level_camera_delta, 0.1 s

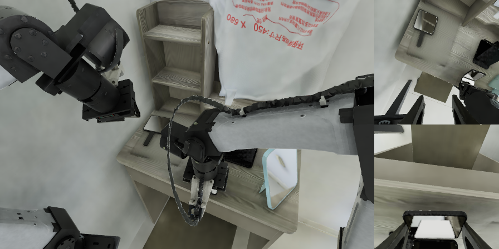R 36 505 269, 8 99 15, -95 3 31, 67. L -146 295 330, 18 88 44, 98 -21 3, 37. Camera 555, -3 71 71, 100 4 0

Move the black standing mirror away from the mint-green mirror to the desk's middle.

R534501470501501503459 L577522527492475466499
